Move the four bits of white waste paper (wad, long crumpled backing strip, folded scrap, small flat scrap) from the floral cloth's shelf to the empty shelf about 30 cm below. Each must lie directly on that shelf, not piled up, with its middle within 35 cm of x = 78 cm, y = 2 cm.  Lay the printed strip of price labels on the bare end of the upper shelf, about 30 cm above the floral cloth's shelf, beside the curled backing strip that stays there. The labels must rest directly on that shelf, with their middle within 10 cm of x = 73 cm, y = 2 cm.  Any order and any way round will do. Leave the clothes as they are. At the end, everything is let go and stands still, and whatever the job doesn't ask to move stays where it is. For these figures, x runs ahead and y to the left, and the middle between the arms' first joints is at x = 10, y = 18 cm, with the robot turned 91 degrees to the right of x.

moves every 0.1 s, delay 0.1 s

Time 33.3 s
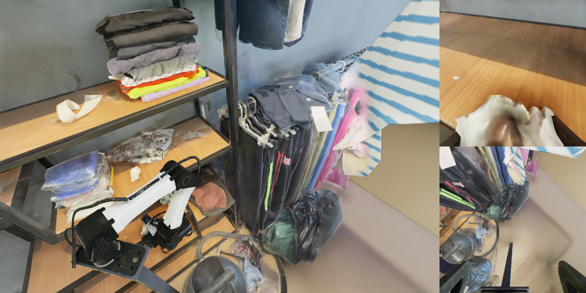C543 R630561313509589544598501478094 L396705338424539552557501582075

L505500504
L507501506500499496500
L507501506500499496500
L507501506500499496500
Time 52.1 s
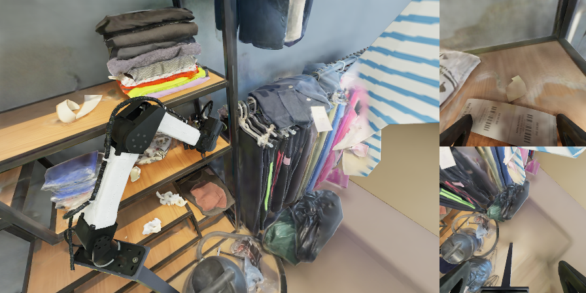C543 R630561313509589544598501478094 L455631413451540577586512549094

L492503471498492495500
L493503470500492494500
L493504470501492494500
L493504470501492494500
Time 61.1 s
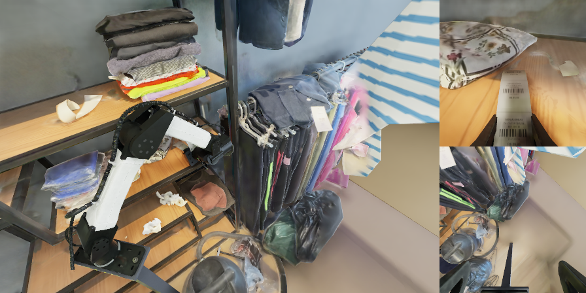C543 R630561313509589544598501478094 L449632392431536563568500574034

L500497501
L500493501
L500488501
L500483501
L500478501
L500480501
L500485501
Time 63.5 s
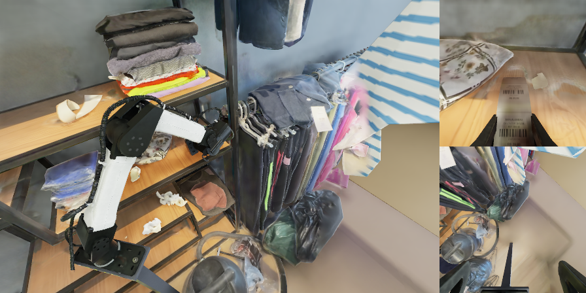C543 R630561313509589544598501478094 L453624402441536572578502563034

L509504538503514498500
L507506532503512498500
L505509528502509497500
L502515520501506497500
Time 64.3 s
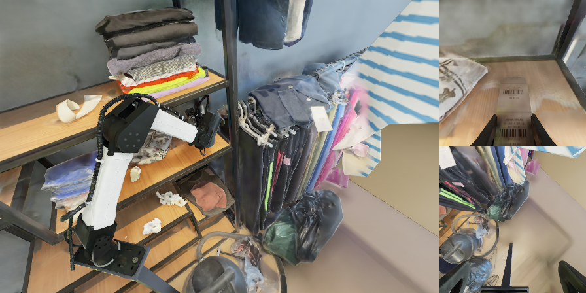C543 R630561313509589544598501478094 L454623414451536579585501552034

L500531505
L500529504499501497500
L500526504500501497500
L501523502500500496500
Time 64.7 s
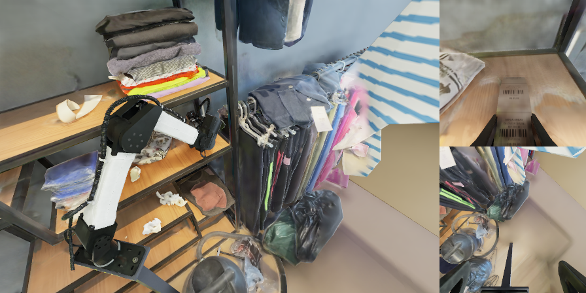C543 R630561313509589544598501478094 L454627414451537579586502552034

L501523500499500496500
L503523496498500496500
L505523492497500496500
L507522489497499496500
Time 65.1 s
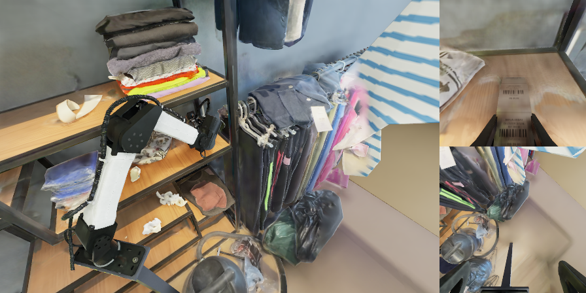C543 R630561313509589544598501478094 L454628413451538579585502552034

L509520486498499496500
L513517483499499496500
L515514481500499496500
L515511480500498497500
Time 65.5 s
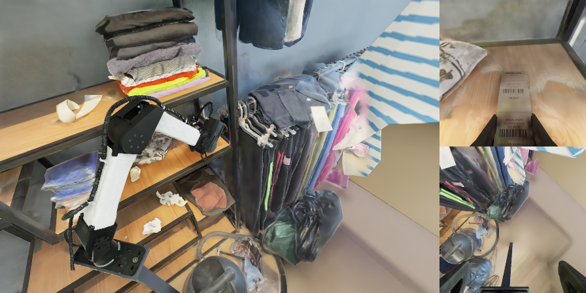C543 R630561313509589544598501478094 L457631408451542577585503552034

L513508479501497497500
L513506478502497498500
L512504478503496498500
L512502478504496499500
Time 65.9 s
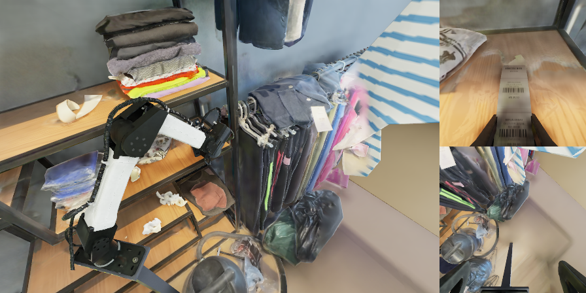C543 R630561313509589544598501478094 L461632402452544576585503552034

L512501478504496499500
L512501477504496499500
L512502477503496499500
L511503478503496499500
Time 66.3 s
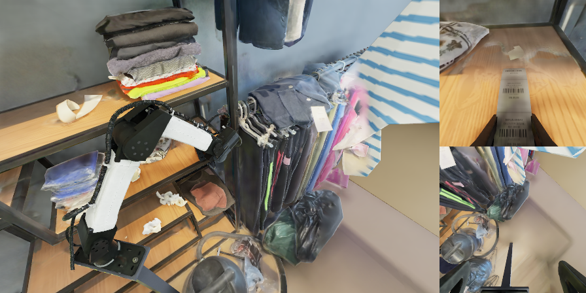C543 R630561313509589544598501478094 L467631395452544576585501553034

L510505479503497500500
L508508481503497501500
L507510483502498502500
L506511487502498502500
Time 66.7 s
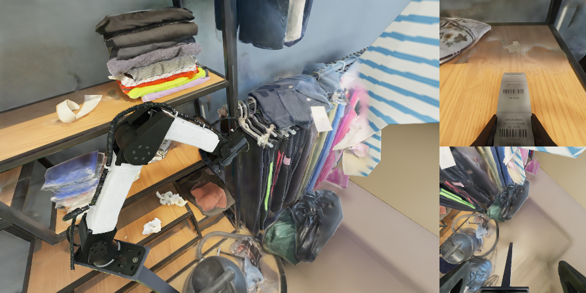C543 R630561313509589544598501478094 L471629390452544576584498554034

L503513490501499502500
L500515494501499503500
L498516496501499504500
L497510499502499505500
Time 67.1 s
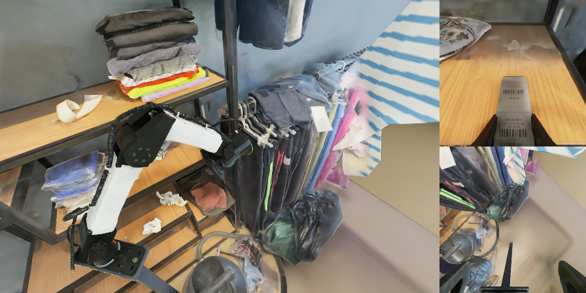C543 R630561313509589544598501478094 L473628388452544576584497554034

L496505500502499505500
L497496499503501504500
L498488498503503503500
L496483490503507501500
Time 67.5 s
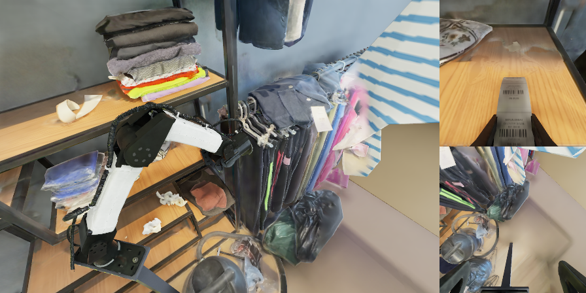C543 R630561313509589544598501478094 L472627387452543576584499554034

L494477484505510499500
L491481477505512499500
L490488474504512499500
L495497483503508499500
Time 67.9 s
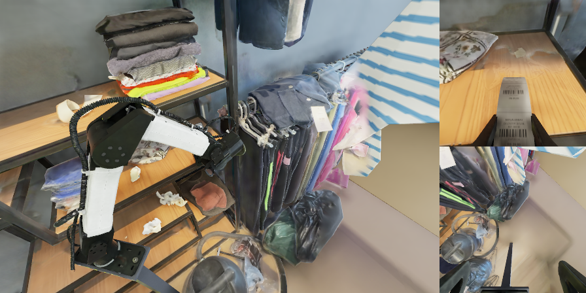C543 R630561313509589544598501478094 L466620379458541581589502545034

L502501494503505498500
L507503502503502497500
L505504501502501497500
L504505500502501498500
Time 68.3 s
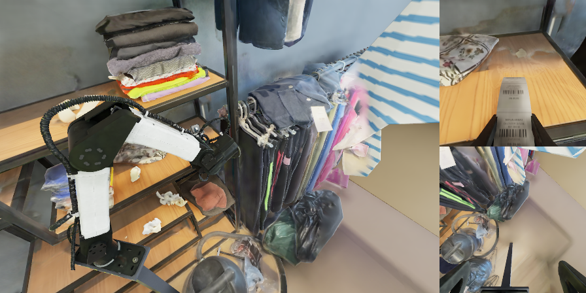C543 R630561313509589544598501478094 L466619378461541583591502542034

L504505500502501498500
L503505500
L502505500
L501504500
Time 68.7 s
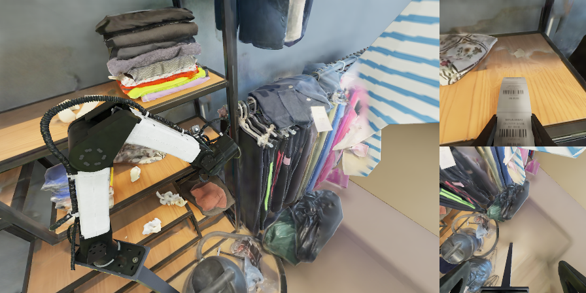C543 R630561313509589544598501478094 L466620378462540584591499541034

L500503500
L500503500
L499503499
L499503499
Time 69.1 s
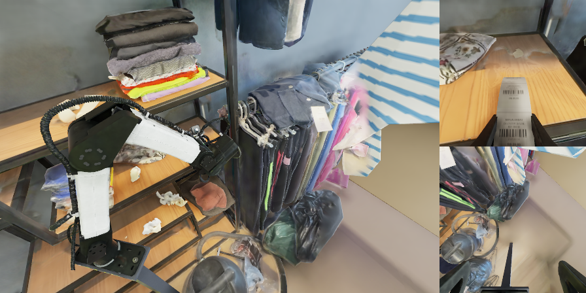C543 R630561313509589544598501478094 L467620378463540584591498541034

L499503499
L499503500
L498503500
L498503500
L499502500
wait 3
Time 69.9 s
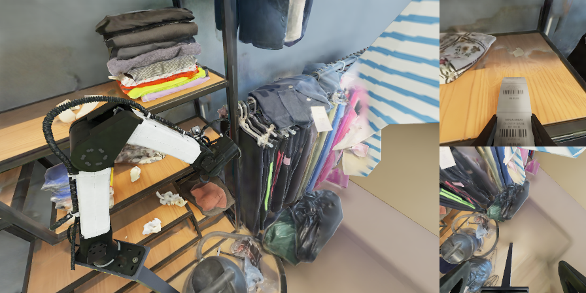C543 R630561313509589544598501478094 L467620378463540584591499541034

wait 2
L499501508
L498502515
L495503529502498500500
L491502541503496499500
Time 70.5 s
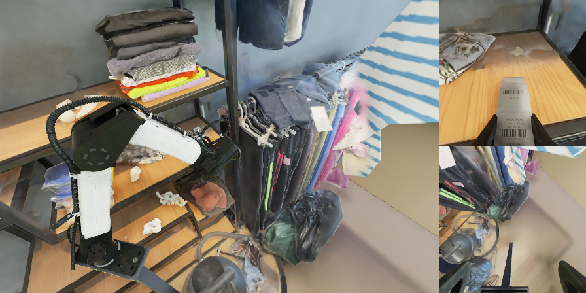C543 R630561313509589544598501478094 L466622380462540583591502541034

L488501552504495498500
L490498558505496497500
L492496560505497496500
L493497559505498496500
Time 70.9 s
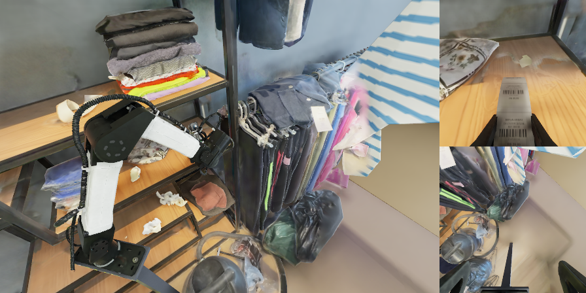C543 R630561313509589544598501478094 L459625394454537581587505548034

L494498554504500496500
L495499550504501495500
L497500542503502495500
L500499536503502494500
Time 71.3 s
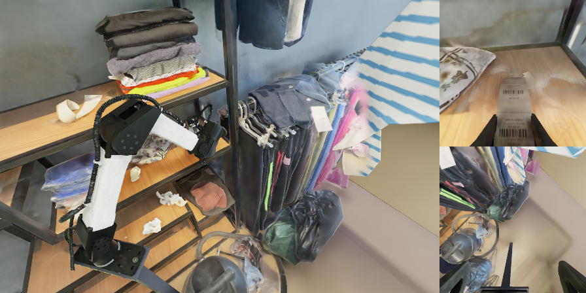C543 R630561313509589544598501478094 L454628408450535579585505552034

L502499528503503494500
L504500523503503494500
L505502518502503493500
L506503515501502493500
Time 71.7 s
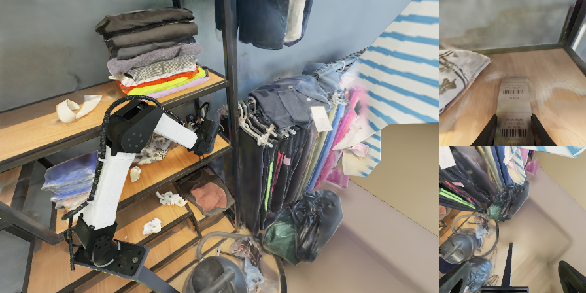C543 R630561313509589544598501478094 L452630412450536579586506551034

L506502513501502493500
L506503512501502492500
L505503510500502493500
L504504510500501493500
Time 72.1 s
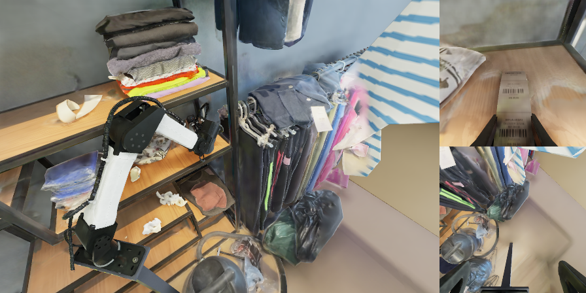C543 R630561313509589544598501478094 L453632413451537579586505551034

L504501510500501493500
L503500510500501494500
L502500509500501494500
L502500508501501494500
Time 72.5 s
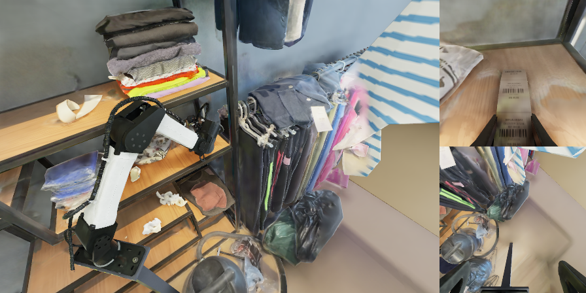C543 R630561313509589544598501478094 L453632413452538579586504550034

L502500508501501494500
L502500507501501495500
L502500505501500497500
L503500502
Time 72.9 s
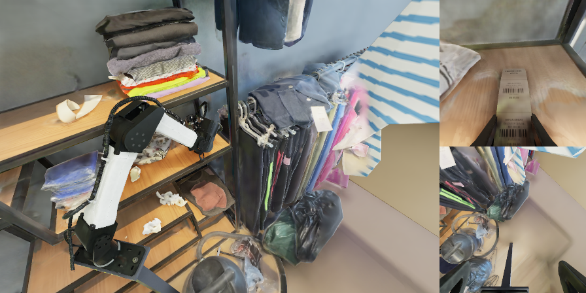C543 R630561313509589544598501478094 L453632415454540579587501550034

L502500501
hold
hold
L502498497498500499500
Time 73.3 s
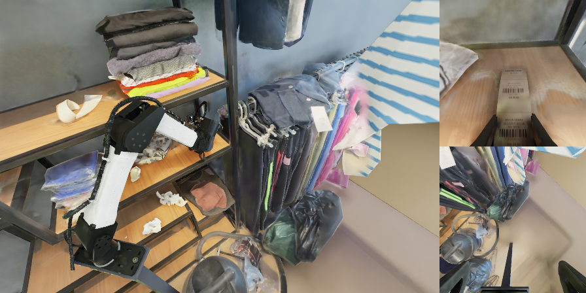C543 R630561313509589544598501478094 L453632415454540579587500550034

L503497496497500498500
L503495494495500498500
L504493492494501497500
L504492490493501497500
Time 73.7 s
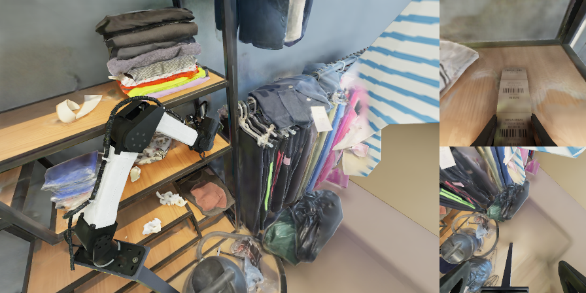C543 R630561313509589544598501478094 L453632415454542578586499551034

L504490489493501496500
L505489490494502496500
L506488490495502497500
L506488491496502498500
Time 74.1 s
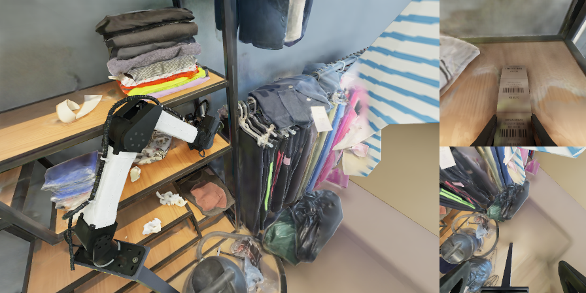C543 R630561313509589544598501478094 L454632414454547576585499552034

L507488491497502498500
L507487491497502498500
L508487491498502498500
L508487491498502498500
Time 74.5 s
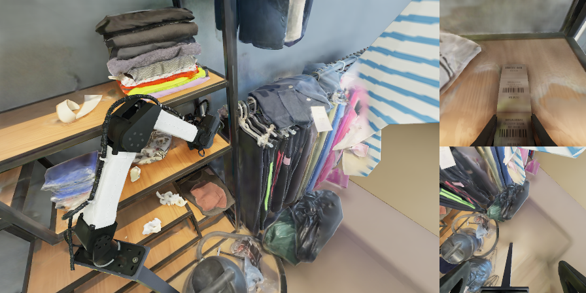C543 R630561313509589544598501478094 L454633413454549574585499553034

L508486491498503498500
L508486491498503498500
L508486491498503498500
L508486491498502498500
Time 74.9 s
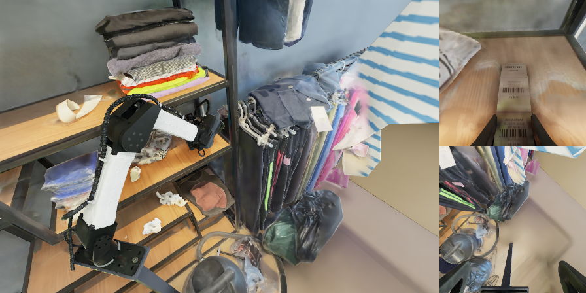C543 R630561313509589544598501478094 L454633412455550574585499552034

L508486491498502498500
L508485491498502498500
L508485492498502498500
L509485492498502498500
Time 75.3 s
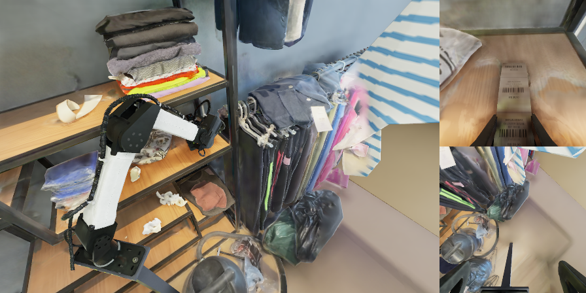C543 R630561313509589544598501478094 L455633411455552573585499553034

L508485492498503499500
L509484492499503498500
L509484491499503498500
L508484491499502498500
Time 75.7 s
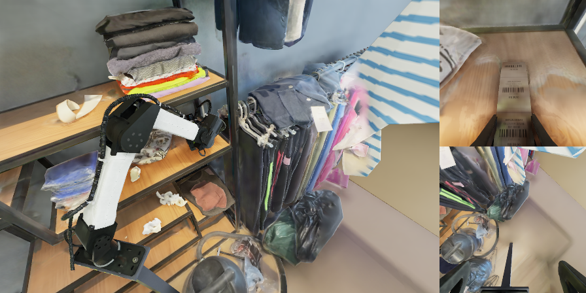C543 R630561313509589544598501478094 L456633410456553572585500552034

L508484491499502498500
L507483492
L507483492499502499500
L507483493
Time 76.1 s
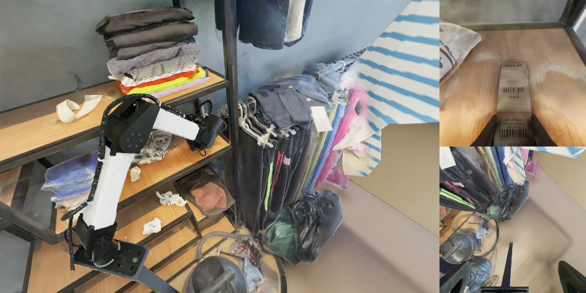C543 R630561313509589544598501478094 L457633409456554572585499552034

L506483494
L506483494
L506483495
L506483495
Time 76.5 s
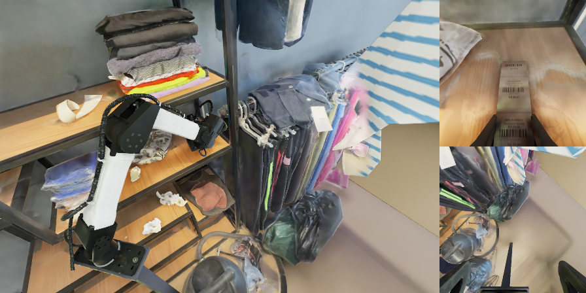C543 R630561313509589544598501478094 L457633408456555571585501552034

L505484497
L502487499
L499493500
L498498500
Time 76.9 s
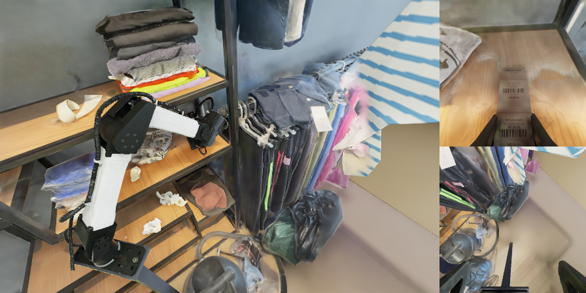C543 R630561313509589544598501478094 L459629407458556572586499551034

L498502500
L498502500
L498502500
L498502500
L498502500
L498502500
L498502500
L498502500
L498502500
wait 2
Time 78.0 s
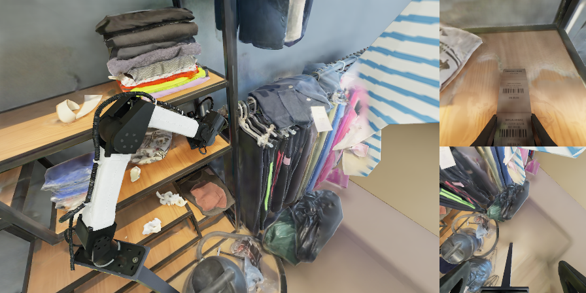C543 R630561313509589544598501478094 L458629407458556572586500551034

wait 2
L501500500
L502500499500500499500
L502501497
L502500497
L503500495
L505499495
L506499493
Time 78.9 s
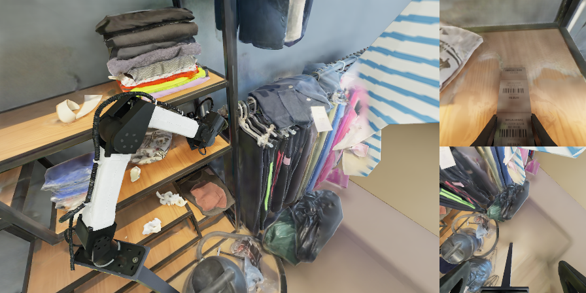C543 R630561313509589544598501478094 L458629406458556572586500551034

L506498492
L506498491499500499500
L505497491
L505497491
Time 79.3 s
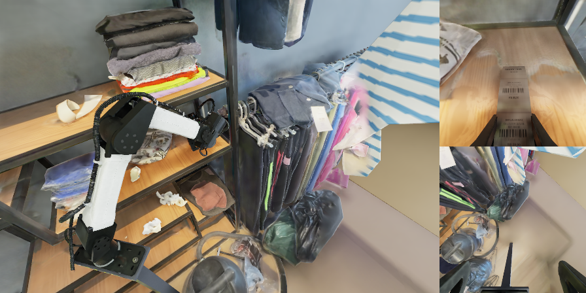C543 R630561313509589544598501478094 L460629405459556572586499550034

L505496490
L505496489
L505495488
L504495488
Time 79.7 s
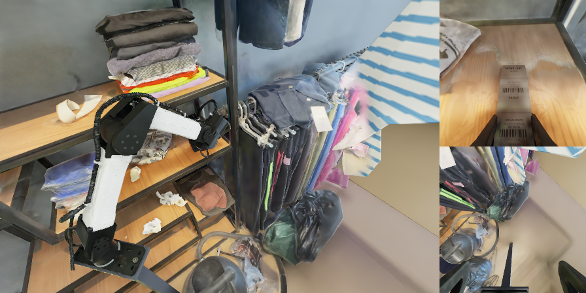C543 R630561313509589544598501478094 L461630404459557572586498550034

L503495488
L503494488
L503493489
L504492489499499500500
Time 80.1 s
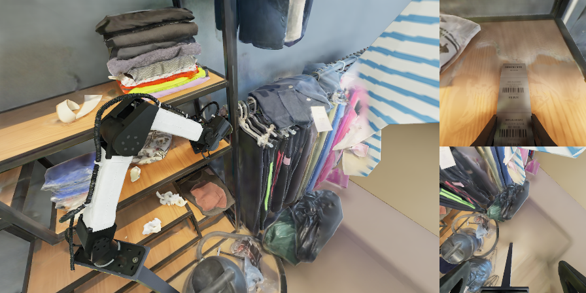C543 R630561313509589544598501478094 L463630401459557572586498550034

L503492489
L504492489
L504491489
L504491489
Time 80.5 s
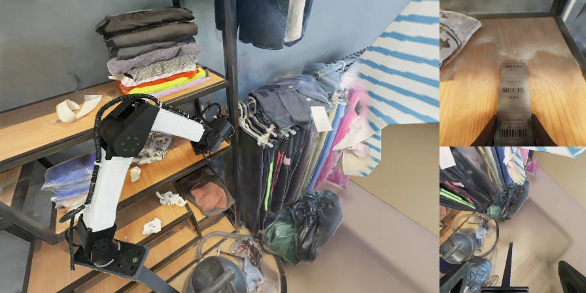C543 R630561313509589544598501478094 L464631399460557571586498551034

L504491489
L504491489499499500500
L504491489
L504491489
